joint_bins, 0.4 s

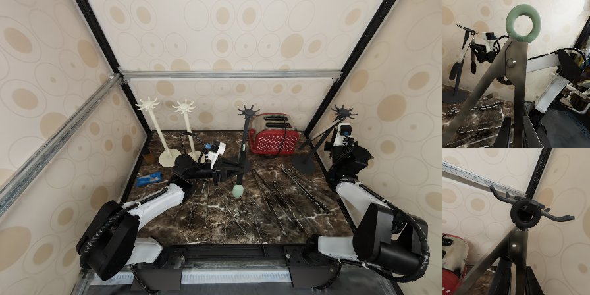R joints -21 80 43 47 -4 -20, 420 -455 330, 94 -29 17, -33 -88 34, 15. L joints -31 82 42 58 60 -35, 233 -6 330, -5 -99 16, -94 10 34, 11. Camera -54 65 795, 64 -2 -77, -1 -100 1

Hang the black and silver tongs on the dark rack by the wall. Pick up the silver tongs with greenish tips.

128 128 129 127 128 128 84 128 128 128 128 128 128 0
